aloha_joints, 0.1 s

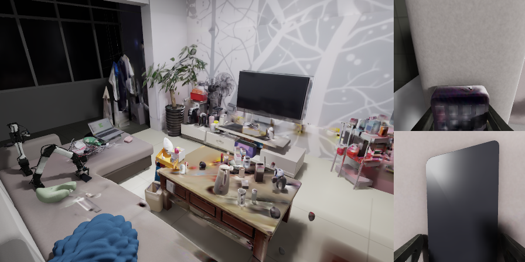R joints -19 121 80 -39 23 63, 376 -400 15, 2 -42 -91, -100 -10 2, 93. L joints 79 121 134 -93 6 79, 99 610 233, 14 14 -98, 1 -99 -14, 53. Camera -313 -2601 1367, 71 59 -39, 64 -77 0
[1.375, 2.112, 2.339, -1.630, 0.109, 1.372, 0.56, -0.334, 2.112, 1.396, -0.676, 0.402, 1.098, 0.99]

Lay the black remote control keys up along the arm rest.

[1.375, 2.112, 2.339, -1.630, 0.109, 1.372, 0.98, -0.334, 2.118, 1.390, -0.668, 0.394, 1.100, 0.57]
